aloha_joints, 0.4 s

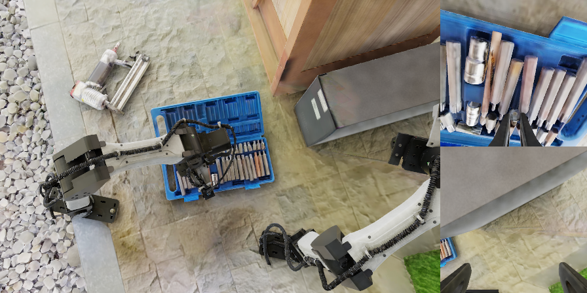R joints -41 89 111 -89 -19 -37, 268 -474 331, 50 0 -87, -1 -100 0, 94. L joints -58 110 74 -54 3 86, 175 14 43, -4 -3 -100, -59 81 1, 11. Camera 13 -91 1136, 21 4 -98, 20 -98 0
[-1.013, 1.919, 1.296, -0.946, 0.051, 1.505, 0.12, -0.724, 1.550, 1.941, -1.555, -0.329, -0.647, 1.00]

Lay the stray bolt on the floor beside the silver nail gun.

[-0.997, 1.820, 1.280, -1.023, 0.057, 1.465, 0.10, -0.724, 1.550, 1.941, -1.555, -0.329, -0.647, 1.00]
